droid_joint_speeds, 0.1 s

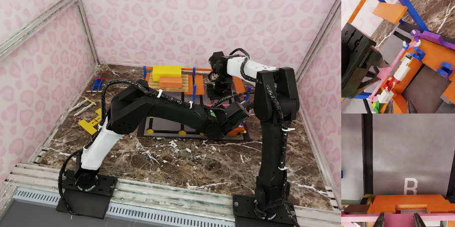R joints 23 119 99 -55 3 14, 422 -135 88, 22 4 -97, 16 -99 -1, 31. L joints -68 124 94 -12 -47 8, 314 -158 128, 85 -18 -50, -49 -64 -59, 16. Camera -278 -32 746, 67 10 -74, 15 -99 0

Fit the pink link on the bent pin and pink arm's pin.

[0.00, 0.00, 0.00, 0.00, 0.00, 0.00, 0.55, 0.00, 0.00, 0.00, 0.00, 0.00, 0.00, 0.84]
